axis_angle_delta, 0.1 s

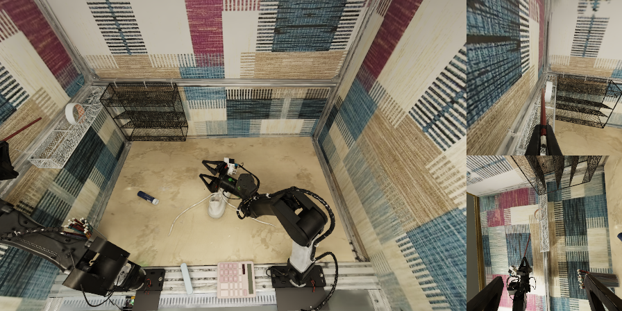R 337 48 244, 46 87 19, -6 25 -97, 85. L 239 534 508, 99 17 3, 17 -99 2, 6. Camera -113 -64 884, 63 -1 -78, -2 -100 -1

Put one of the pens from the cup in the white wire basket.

right position: 0.0 0.0 0.0; rotation: -0.74 0.68 -0.02 0.1; gripper: 8.5
left position: 0.5 0.0 -2.5; rotation: -0.19 0.98 0.01 6.4; gripper: 0.3
